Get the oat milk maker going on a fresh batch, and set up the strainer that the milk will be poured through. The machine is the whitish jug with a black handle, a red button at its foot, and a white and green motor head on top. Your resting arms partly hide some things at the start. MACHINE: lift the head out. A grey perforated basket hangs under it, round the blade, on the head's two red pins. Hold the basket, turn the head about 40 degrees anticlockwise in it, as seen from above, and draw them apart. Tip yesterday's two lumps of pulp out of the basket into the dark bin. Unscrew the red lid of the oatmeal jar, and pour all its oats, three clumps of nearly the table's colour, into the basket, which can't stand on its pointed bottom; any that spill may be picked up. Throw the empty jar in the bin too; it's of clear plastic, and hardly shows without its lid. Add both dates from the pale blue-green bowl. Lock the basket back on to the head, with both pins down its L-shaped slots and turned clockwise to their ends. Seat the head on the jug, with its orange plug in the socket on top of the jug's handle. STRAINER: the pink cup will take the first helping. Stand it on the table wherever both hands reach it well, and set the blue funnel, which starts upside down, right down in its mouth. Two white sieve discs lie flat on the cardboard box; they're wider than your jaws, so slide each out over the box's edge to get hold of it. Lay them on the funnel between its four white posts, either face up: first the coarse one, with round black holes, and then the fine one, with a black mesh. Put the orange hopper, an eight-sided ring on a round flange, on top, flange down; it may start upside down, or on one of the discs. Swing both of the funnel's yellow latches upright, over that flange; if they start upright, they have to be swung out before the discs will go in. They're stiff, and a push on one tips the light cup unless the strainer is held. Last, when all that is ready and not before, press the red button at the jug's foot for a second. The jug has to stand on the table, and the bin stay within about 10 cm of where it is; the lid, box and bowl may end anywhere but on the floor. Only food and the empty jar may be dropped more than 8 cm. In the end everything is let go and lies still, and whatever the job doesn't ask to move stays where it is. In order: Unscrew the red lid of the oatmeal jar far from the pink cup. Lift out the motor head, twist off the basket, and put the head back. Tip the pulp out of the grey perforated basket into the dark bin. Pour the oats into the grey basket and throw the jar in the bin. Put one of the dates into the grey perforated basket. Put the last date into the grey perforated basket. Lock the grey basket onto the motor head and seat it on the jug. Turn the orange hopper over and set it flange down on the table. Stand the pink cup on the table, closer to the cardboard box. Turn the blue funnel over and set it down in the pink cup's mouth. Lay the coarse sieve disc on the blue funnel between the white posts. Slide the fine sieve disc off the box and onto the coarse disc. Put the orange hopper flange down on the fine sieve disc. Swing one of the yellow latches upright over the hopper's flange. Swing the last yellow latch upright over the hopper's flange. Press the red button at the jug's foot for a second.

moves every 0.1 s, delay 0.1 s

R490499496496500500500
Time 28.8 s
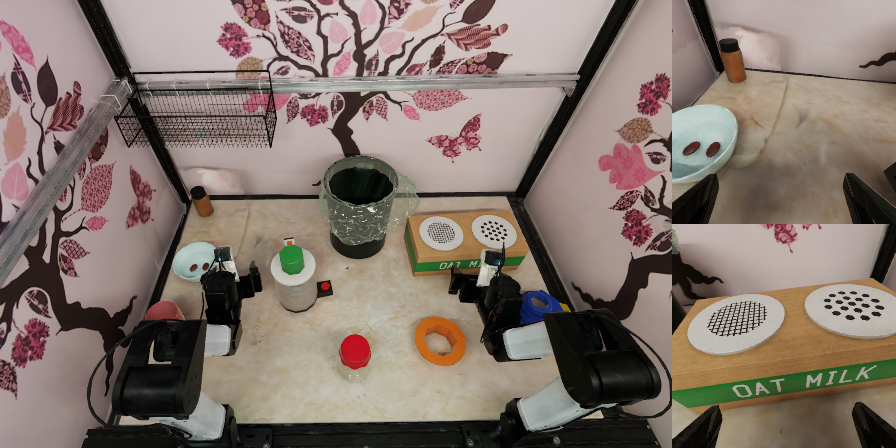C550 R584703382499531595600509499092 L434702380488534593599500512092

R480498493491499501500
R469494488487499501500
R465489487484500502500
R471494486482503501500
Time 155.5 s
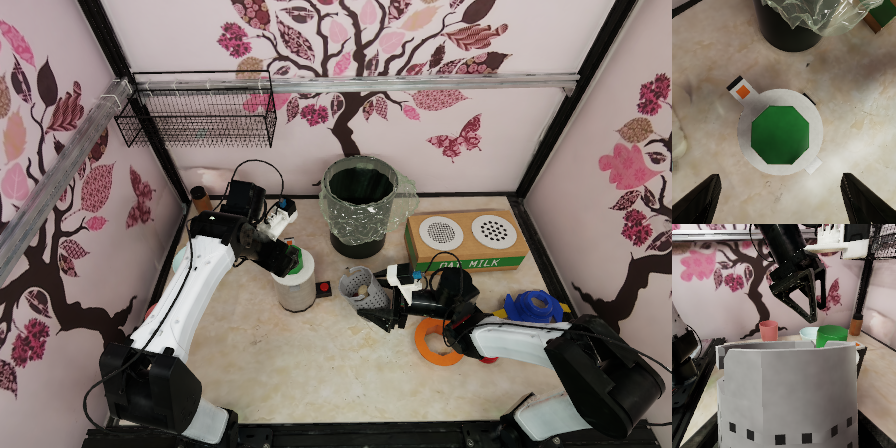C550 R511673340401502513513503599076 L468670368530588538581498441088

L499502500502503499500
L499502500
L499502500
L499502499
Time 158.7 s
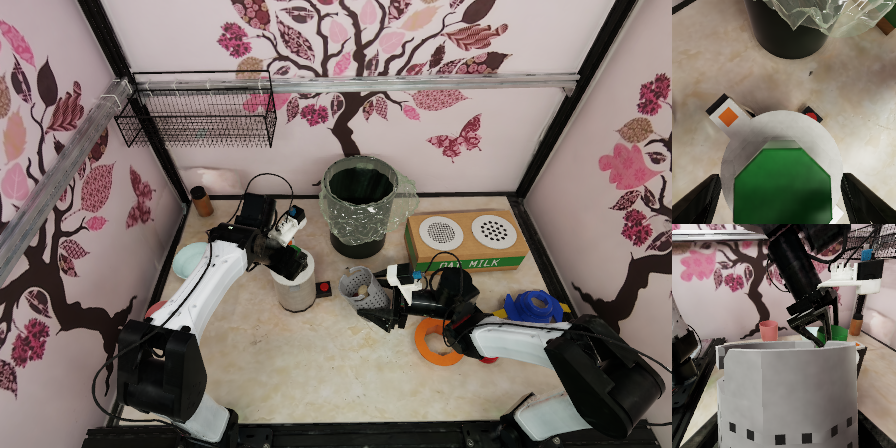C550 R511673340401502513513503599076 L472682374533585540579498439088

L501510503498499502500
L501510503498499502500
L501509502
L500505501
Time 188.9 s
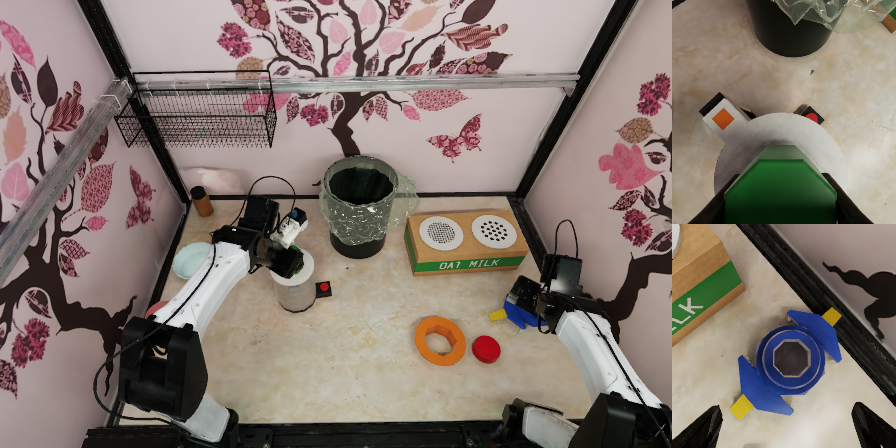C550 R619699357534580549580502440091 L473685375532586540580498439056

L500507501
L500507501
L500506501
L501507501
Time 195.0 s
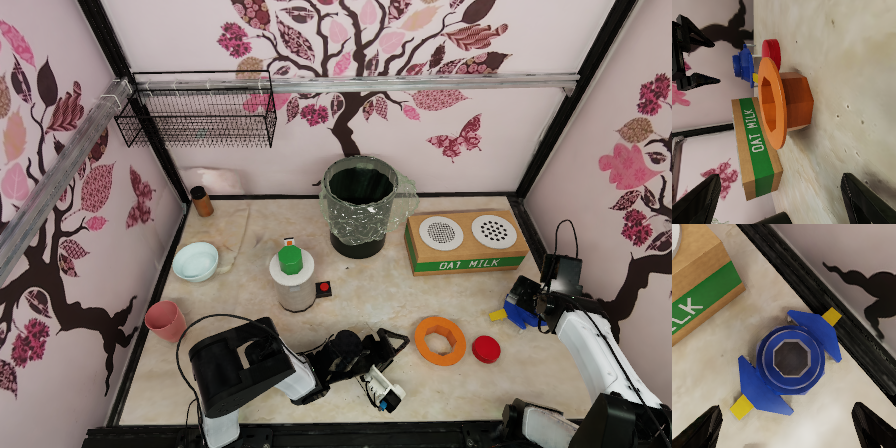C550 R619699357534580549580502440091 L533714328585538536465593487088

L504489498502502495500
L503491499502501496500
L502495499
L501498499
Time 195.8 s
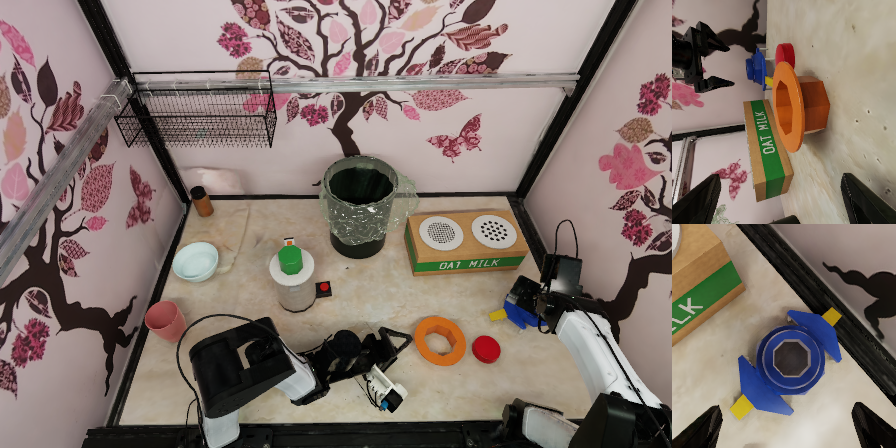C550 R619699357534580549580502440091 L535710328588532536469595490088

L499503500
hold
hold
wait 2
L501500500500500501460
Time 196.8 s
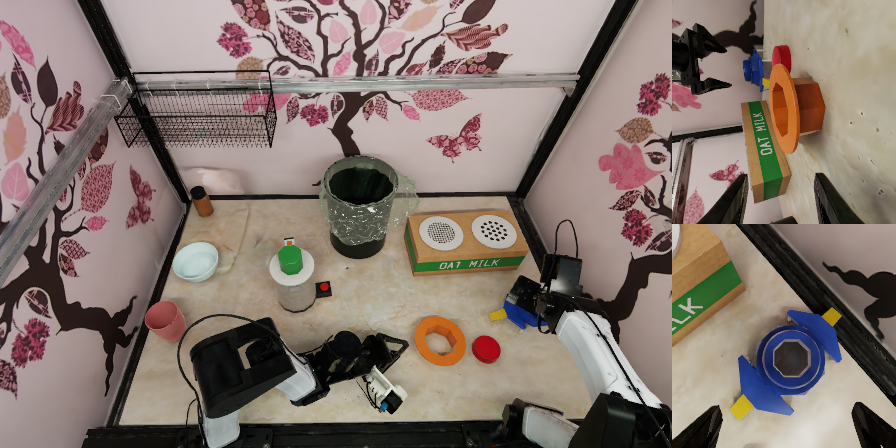C550 R619699357534580549580502440091 L535711327587534535468594489049

L514499503
L517504506
L519509508
L520511510
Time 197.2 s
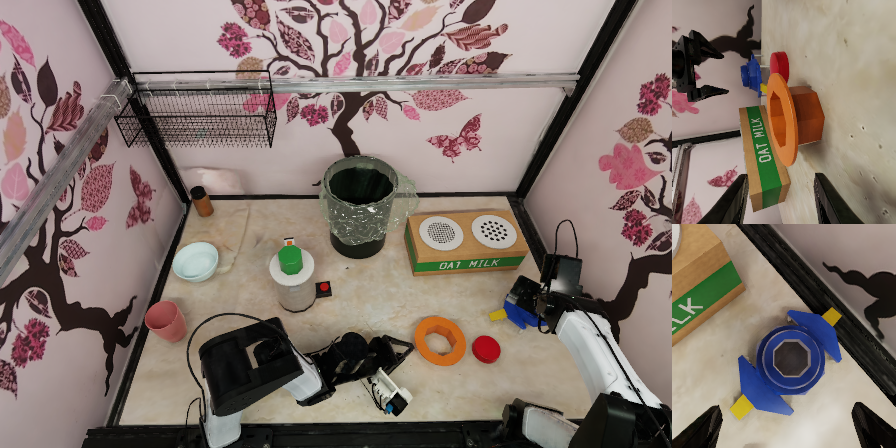C550 R619699357534580549580502440091 L538714326587535534467594489049

L520506511501498497500
L517498510501498496500
L517495509501498496500
L515494508501498496500
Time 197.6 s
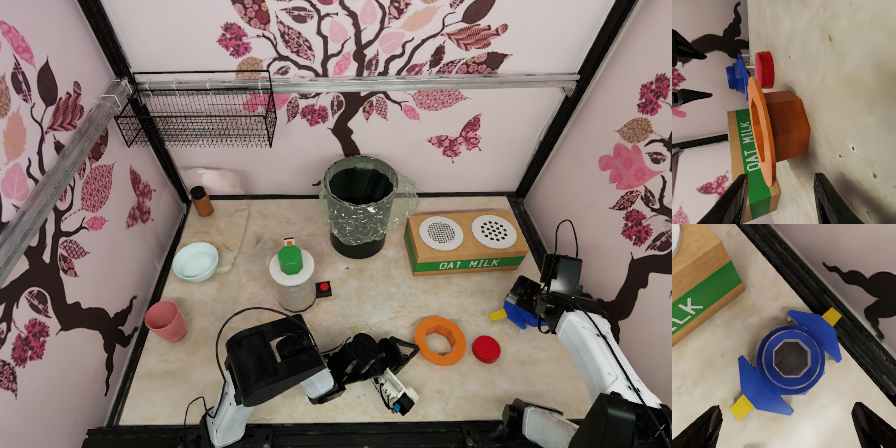C550 R619699357534580549580502440091 L543719328587537534465593489049

L515495508501498496500
L512497507501498497500
L510495506501498497500
L510494506501498497500
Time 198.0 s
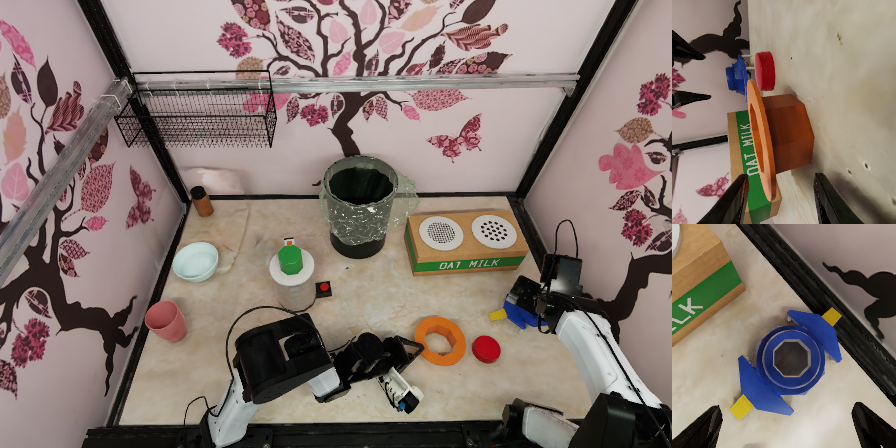C550 R619699357534580549580502440091 L545721329587537534465593489049

L511494507501498497500
L511495507501498497500
L509495506500498497500
L507494505500498497500
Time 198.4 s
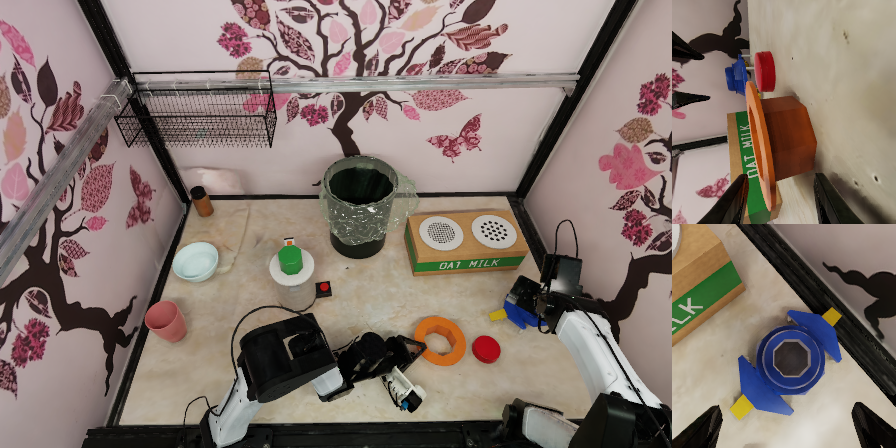C550 R619699357534580549580502440091 L547721330587536534465593489049

L506493504500498497500
L506492504501498497500
L506492504501498497500
L506492505501499497500
L504493504500499497500
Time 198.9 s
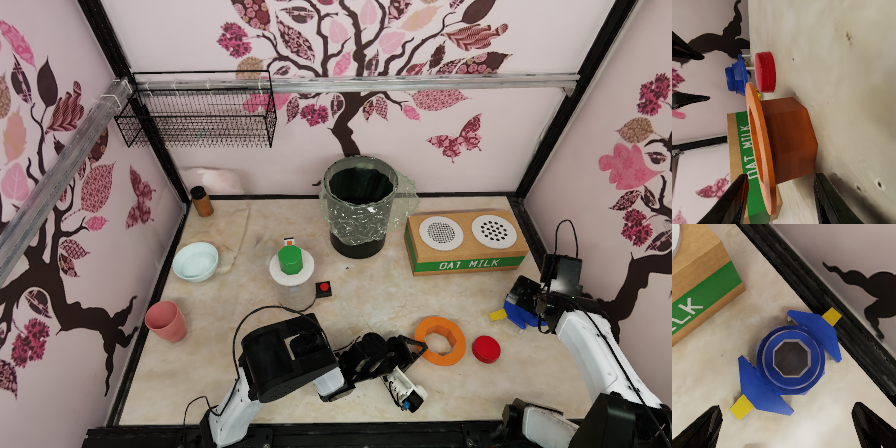C550 R619699357534580549580502440091 L548721330587535534466593489048

L502496503
hold
hold
hold
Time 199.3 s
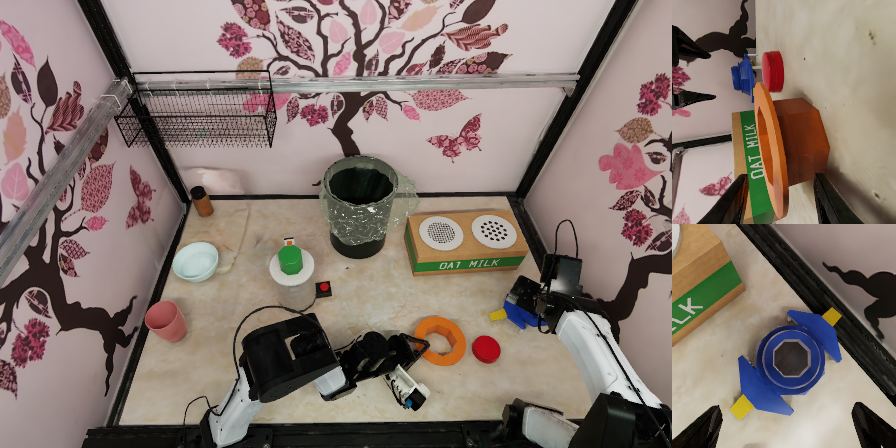C550 R619699357534580549580502440091 L549720331588534535468594489048

hold
hold
L500500500500500500460
L500500500500500500460
L500500500500500500472
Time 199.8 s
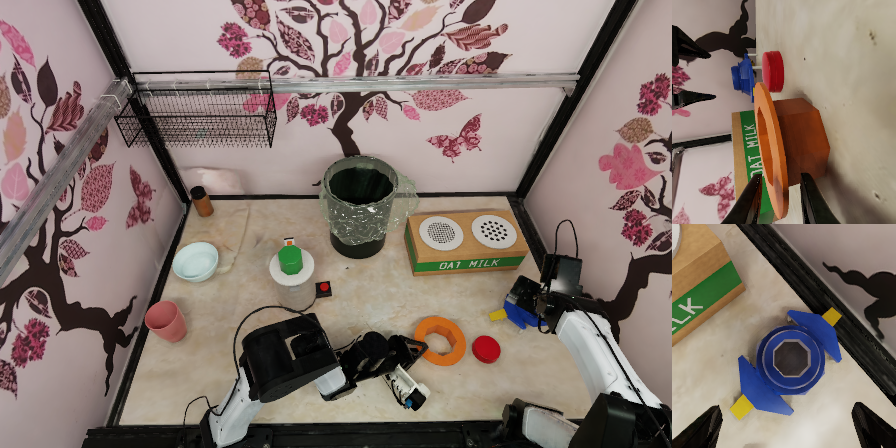C550 R619699357534580549580502440091 L549720331588533535468594489019

L500501500500500501492
L498506499499500503494
L492518497497500507500
L491520496497500508500
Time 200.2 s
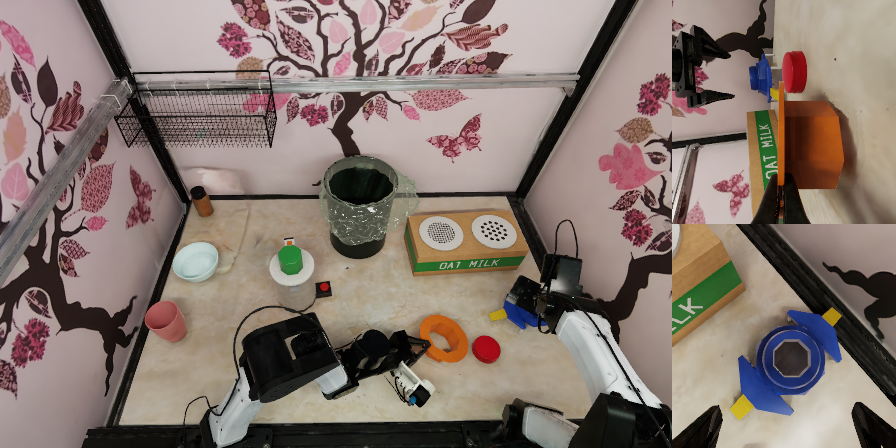C550 R619699357534580549580502440091 L551715332590526536475596492004

L492519496497500507500
L495515497497500507498
L497512499497500507498
L500505500497500507498
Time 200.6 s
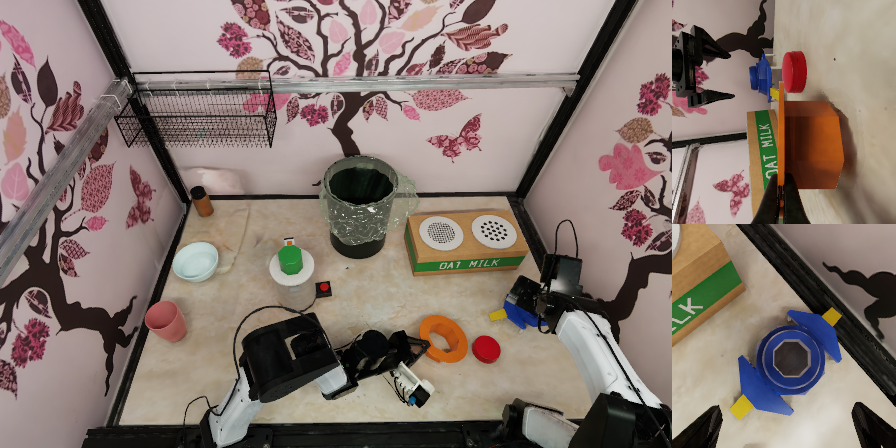C550 R619699357534580549580502440091 L551715331590526536475596492004

L502499501497500506498
L502492501498500506498
L501485500498500504498
L498477499
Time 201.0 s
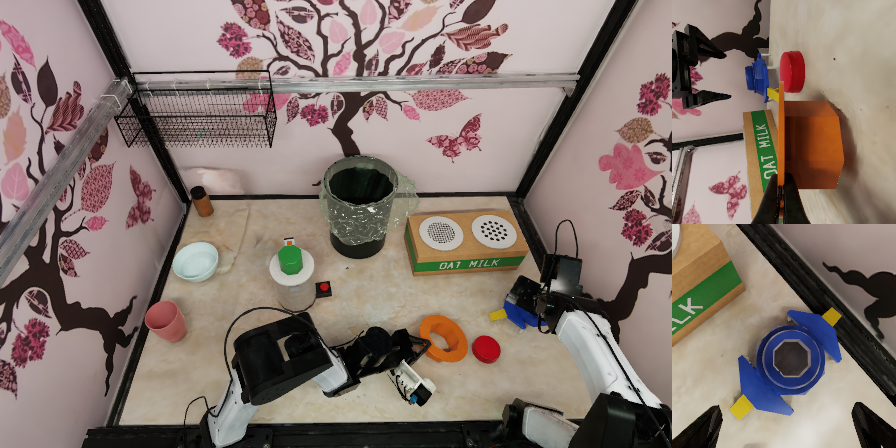C550 R619699357534580549580502440091 L551714332588531535470595490004

L496469498
L493463498
L491454497502500496498
L492446497503500494498
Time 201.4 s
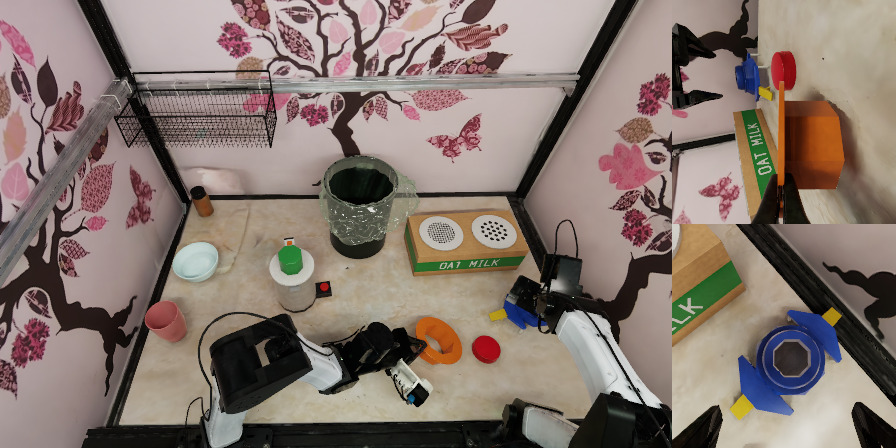C550 R619699357534580549580502440091 L547711330585541534462591486004

L494437498505500491498
L498436500506500489498
L500440502506500488498
L503452503492495483498
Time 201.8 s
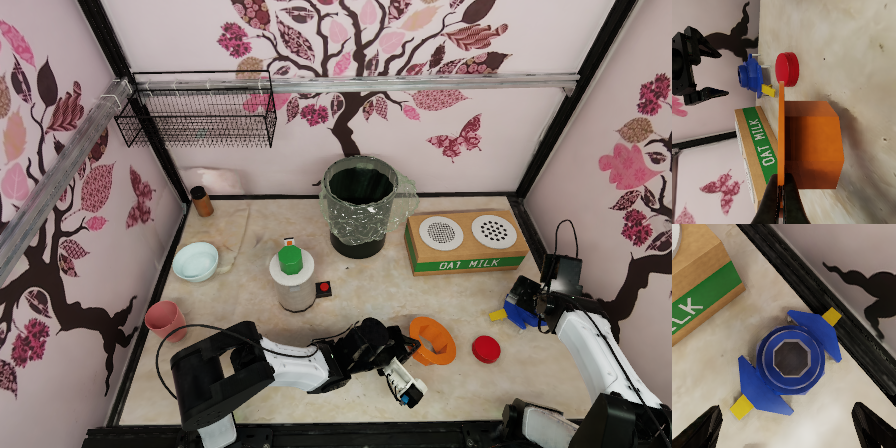C550 R619699357534580549580502440091 L543703327583544533459590484004

L506460505478489478498
L508462506462483471498
L510459507452478466498
L511457507446475463498
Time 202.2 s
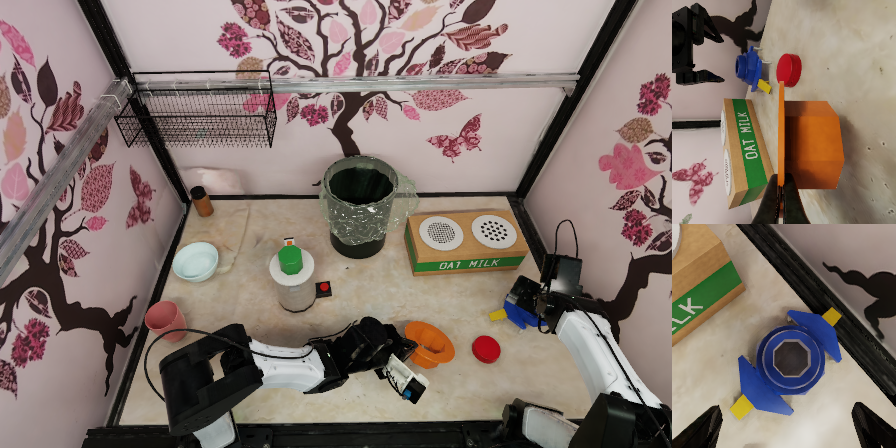C550 R619699357534580549580502440091 L541703326582547532468585457004

L511456507442474461498
L512455508441473460498
L512455508440472460498
L512454508439472460498
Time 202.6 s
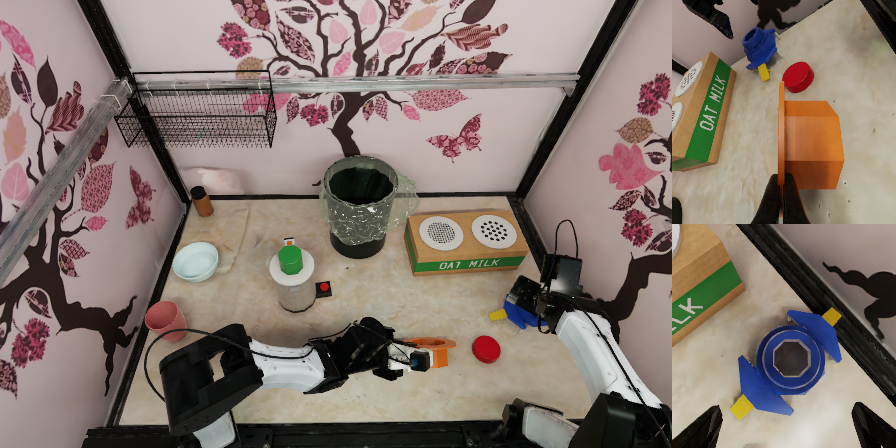C550 R619699357534580549580502440091 L541703326583548530504548412004

L512454508439472459498
L513453508439472459498
L513453508440472459498
L513453508440472459498
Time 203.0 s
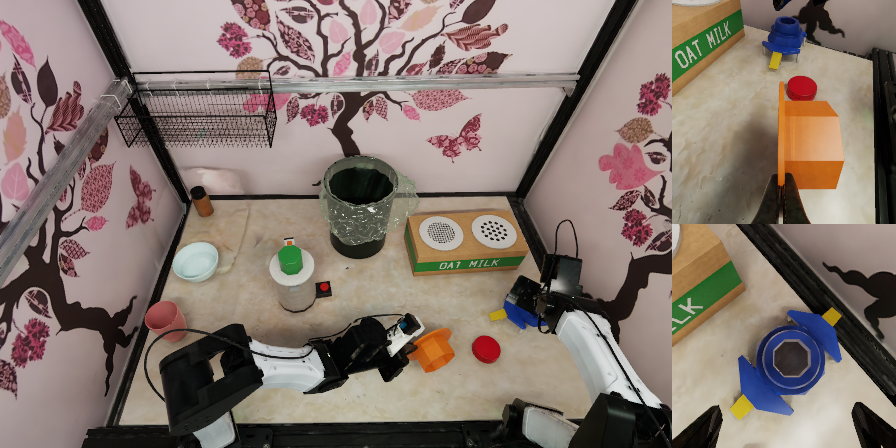C550 R619699357534580549580502440091 L542702326584547528539485409004

L513453508440472459498
L513453508440472459498
L513453508440472459498
L513453508445474461498
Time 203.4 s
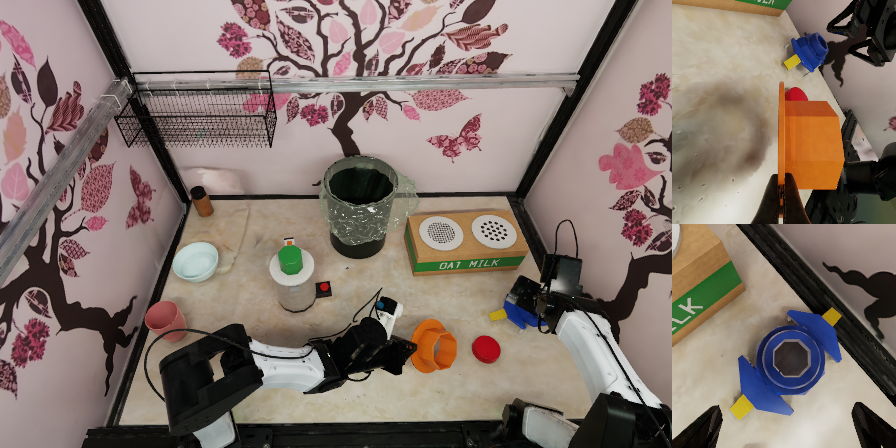C550 R619699357534580549580502440091 L542701327585545528553429454004

L513453508450476462498
L501457507467485470498
L490461506483494476498
L478464504495502481498
